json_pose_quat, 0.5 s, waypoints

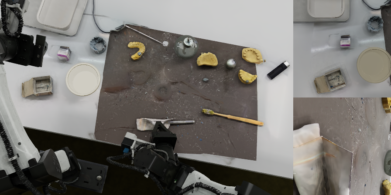R 182 -5 42, 78 29 -55, 58 0 82, 9. L 261 339 310, 47 -1 -88, -2 -100 0, 94. Camera 4 -10 1101, 23 5 -97, 22 -98 0
{"right": {"position": [0.182, -0.005, 0.042], "rotation": [0.231, 0.575, 0.667, 0.414], "gripper": 0.009}, "left": {"position": [0.261, 0.339, 0.310], "rotation": [0.001, 0.970, -0.008, 0.244], "gripper": 0.094}}

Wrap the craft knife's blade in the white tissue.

{"right": {"position": [0.173, -0.009, 0.034], "rotation": [0.191, 0.555, 0.726, 0.359], "gripper": 0.003}, "left": {"position": [0.261, 0.338, 0.310], "rotation": [-0.001, 0.969, -0.006, 0.246]}}
